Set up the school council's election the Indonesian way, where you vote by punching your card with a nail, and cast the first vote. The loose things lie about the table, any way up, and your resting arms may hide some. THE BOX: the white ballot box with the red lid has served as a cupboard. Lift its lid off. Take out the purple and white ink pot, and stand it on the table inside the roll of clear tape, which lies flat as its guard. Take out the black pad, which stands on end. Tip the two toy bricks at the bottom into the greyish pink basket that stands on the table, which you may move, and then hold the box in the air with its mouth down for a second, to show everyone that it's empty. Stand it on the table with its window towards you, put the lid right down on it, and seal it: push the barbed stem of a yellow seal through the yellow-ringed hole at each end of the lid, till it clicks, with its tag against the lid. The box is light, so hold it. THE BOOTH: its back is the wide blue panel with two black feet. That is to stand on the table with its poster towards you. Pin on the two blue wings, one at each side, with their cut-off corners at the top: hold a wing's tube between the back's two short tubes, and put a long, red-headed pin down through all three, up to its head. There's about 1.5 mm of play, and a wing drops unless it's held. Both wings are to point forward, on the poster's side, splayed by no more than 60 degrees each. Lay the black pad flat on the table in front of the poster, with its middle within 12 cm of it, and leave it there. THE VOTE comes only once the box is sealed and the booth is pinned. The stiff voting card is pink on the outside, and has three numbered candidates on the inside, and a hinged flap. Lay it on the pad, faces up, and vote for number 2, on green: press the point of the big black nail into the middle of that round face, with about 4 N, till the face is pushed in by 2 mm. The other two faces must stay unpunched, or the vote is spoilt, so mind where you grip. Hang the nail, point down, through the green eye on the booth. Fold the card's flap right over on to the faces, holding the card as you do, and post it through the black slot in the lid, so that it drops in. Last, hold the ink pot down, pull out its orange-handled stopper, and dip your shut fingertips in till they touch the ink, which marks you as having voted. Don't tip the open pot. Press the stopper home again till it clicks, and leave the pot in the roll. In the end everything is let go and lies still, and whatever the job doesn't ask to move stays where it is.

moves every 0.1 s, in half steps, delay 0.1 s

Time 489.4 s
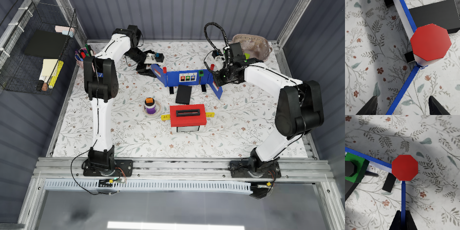C562 R547687397479585548592501539004 L477690414561579498473519406060

L465464474492476498500
L469458480496476498500
L475460475494470498500
L478466469490464497500
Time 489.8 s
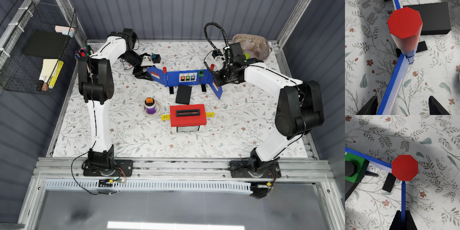C562 R547687397479585548592501539004 L473690410561579499483512402060

L482466469488456497500
L485466473488450497500
L489468479492444496500
L493470480496440498500
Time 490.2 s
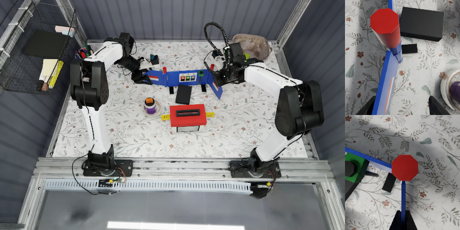C562 R547687397479585548592501539004 L471689403562579503502502400060

L497474484500436498500
L501474490506434500500
L510474493508432500500
L512474497510432499500
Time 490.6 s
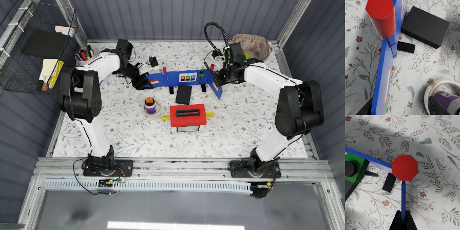C562 R547687397479585548592501539004 L471689395558580516530497405060

L510472503510430499500
L506474506512432497500
L501474512512440497500
L497474516512450497500
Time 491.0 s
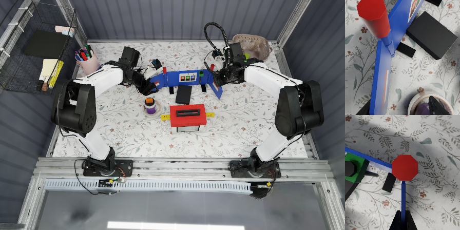C562 R547687397479585548592501539004 L474688390550581530555497416060

L491474522512464499500
L491476520512476499500
L489478517512484499500
L491478512512490499500
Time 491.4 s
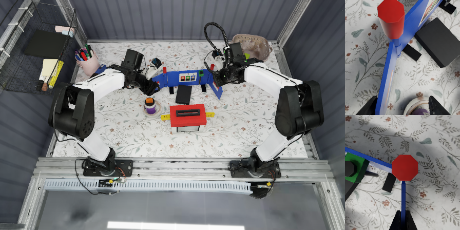C562 R547687397479585548592501539004 L475688391545581538566498425060

L493478510512492499500
L493476510512494499500
L493476510512494499500
L494478508512494499500
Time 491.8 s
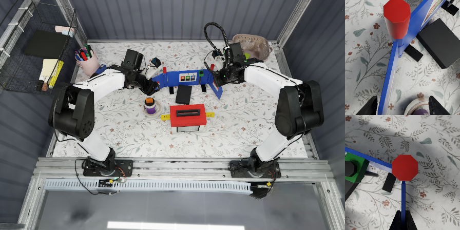C562 R547687397479585548592501539004 L475688392545581538567498426060

L494478508512494499500
L494476508512494499500
L494476508512496499500
L494476508512496499500
L494476508512496499500
L494476508512496499500
L494476508512496499500
L494476508512496499500
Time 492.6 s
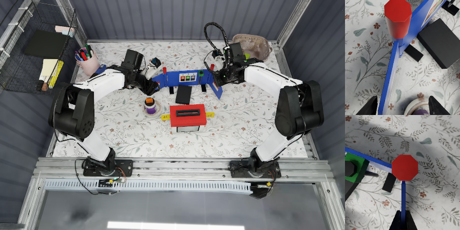C562 R547687397479585548592501539004 L474688392545581539568498426060

L494480508510496499500
L496488508508496502500
L496498504
L498502502
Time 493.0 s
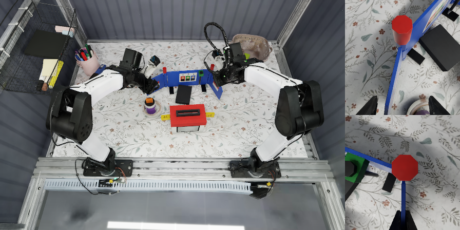C562 R547687397479585548592501539004 L474685393544579543569501427060

hold
hold
hold
L500500500500500500460
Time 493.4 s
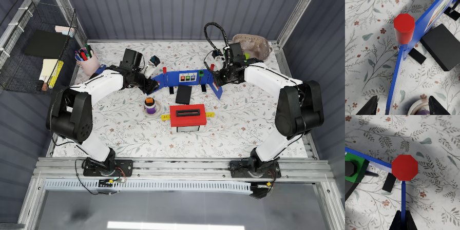C562 R547687397479585548592501539004 L474685393544579544569502428060

L500500500500500500460
L500500502500500500460
L500500506500498500479
L501498512500498500494
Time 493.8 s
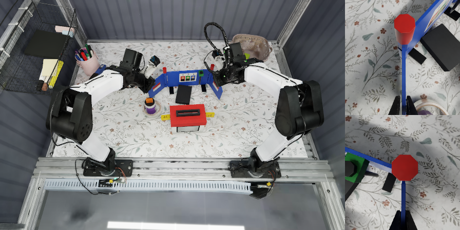C562 R546687397479585548592501539004 L474685393543579544569502428005

L501498518500496500500
L501496524
L502496530500494500500
L502496530500494500497
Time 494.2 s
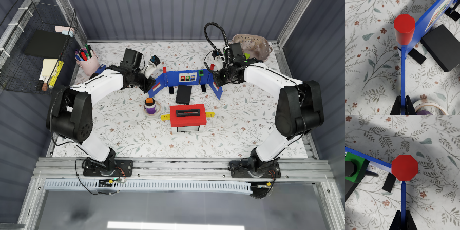C562 R546687397479585548592501539004 L474685393543579544570502428004

L504496532500494498497
L504496534502494498497
L504496530502494498497
L503496528
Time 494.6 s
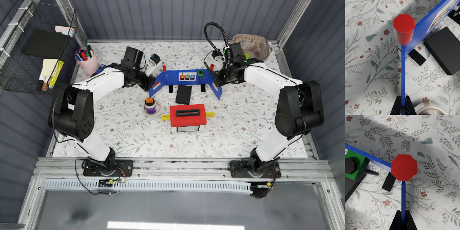C562 R546687397479585547592501539004 L474685395542579544571501430004

R504500502 L503496528
R504500500 L503496528
R504500502 L503496526
R504500502 L503496522
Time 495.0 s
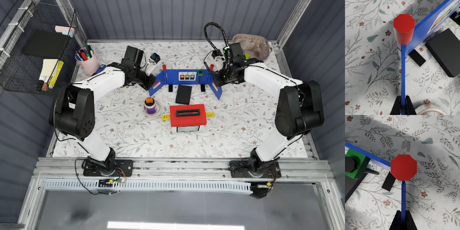C562 R546687397478585547592502539004 L474685396541579545572501431004

R504500502 L505496520
R504500502 L505498516
R506500502 L505498514
R506500502 L505496514
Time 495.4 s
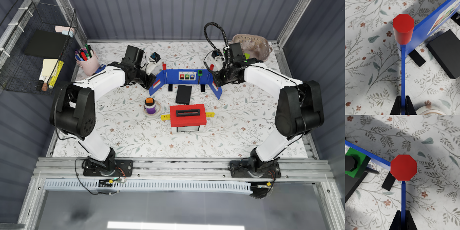C562 R546687397478585547592502539004 L474685397541579545572502431004

R506500502 L505496514
R504500502 L505496514
R506500502 L503498514
R506500502 L505496514
R506500502 L505498512
R506500502 L505496510
R506500502 L505498510
R506500502 L505498510
R506500502 L507498510
R506500502 L507496510
R506500502 L507496510
R506500504 L505498510
R506500504 L505498510
R506500502 L505498510
R506500502 L505496510
R506500502 L506498508
R506500502 L506498508
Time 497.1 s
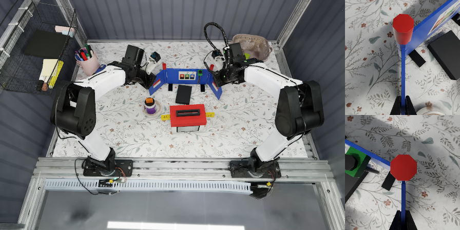C562 R546687397478585547592502539004 L474685398541579545573502431004

R506500502 L506498506
R506500502 L504496508
R506500502502500498531 L504498508502500498531
R506500502502500498531 L504498508502500498531
R510488503504502496521 L500492500500500498521
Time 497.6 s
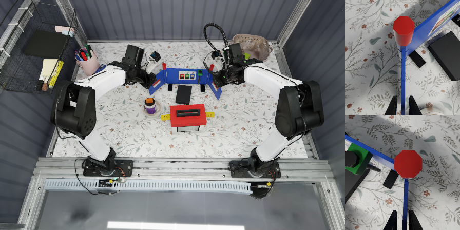C562 R545689394477587544591504541023 L474685398541579546573502431023

R519464521512506495500 L494490492
R527438519516508495500 L485476479
R531416514520508495500 L476460467
R533396512524508497500 L468446458
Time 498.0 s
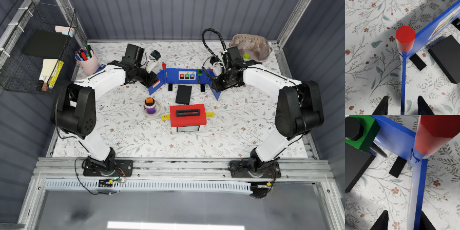C562 R545691389476590537591507542033 L474683399541578547573503431033

R535386514526508497500 L464436454
R533396522526508497500 L472450457
R531412528524508495500 L478470459494504502500
R485422529522482501500 L463496438488518503500
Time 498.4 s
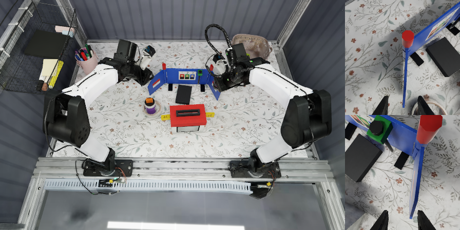C562 R546682385475589537590507542033 L470674395542576549574503433033

R442420531522456509500 L444512415482532503500
R399412527525432519500 L430516377484548497500
R369418519525416525500 L434522345483560489500
R360430507526408529500 L458528338491566472500
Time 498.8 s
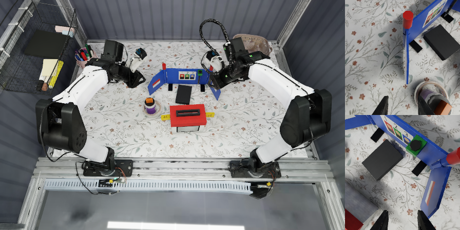C562 R535676383461587531577513562033 L460673388546578543567501426033

R358436501530406535500 L482524349500568458500
R356444501532408538500 L506542388511566445532
R354450503534410544500 L522554425523564435532
R348462508537412550500 L530568458534552428517
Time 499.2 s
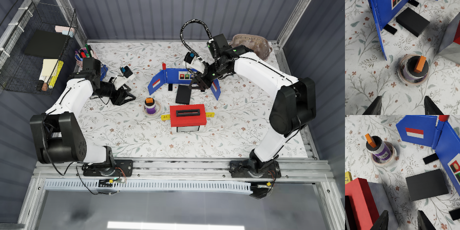C562 R512672377436577507537522590033 L452679372568568529546492411057

R348472510539412554500 L529574482544540426500
R360482507539420558500 L525548489547526438500
R374486504541430560500 L518516495547516448500
R414488510537452550500 L514486495538510464500
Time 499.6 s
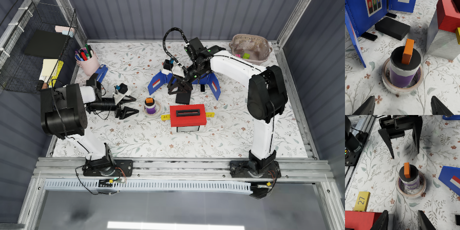C562 R489675372423560478489522597033 L454695369588541522527491404066

R443488521534468540500 L510480491525506475500
R470488536532486530500 L509482486511504483500
R482492545529496523500 L509490480501502486500
R488494545527500517500 L507494476493500486500
